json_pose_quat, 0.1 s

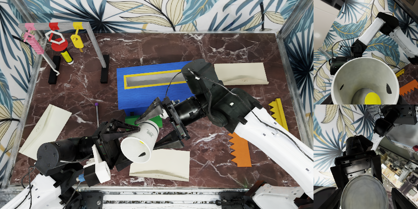R 156 34 335, -41 88 -24, -65 -47 -60, 77. L 129 54 353, 2 -96 29, -64 -24 -73, 65. Camera 3 1 867, 40 2 -92, 0 -100 -2
{"right": {"position": [0.156, 0.034, 0.335], "rotation": [0.484, -0.765, 0.182, 0.384], "gripper": 0.077}, "left": {"position": [0.129, 0.054, 0.353], "rotation": [0.267, 0.207, -0.557, 0.759], "gripper": 0.065}}

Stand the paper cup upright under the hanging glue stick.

{"right": {"position": [0.152, 0.029, 0.332], "rotation": [0.478, -0.766, 0.181, 0.390], "gripper": 0.078}, "left": {"gripper": 0.056}}
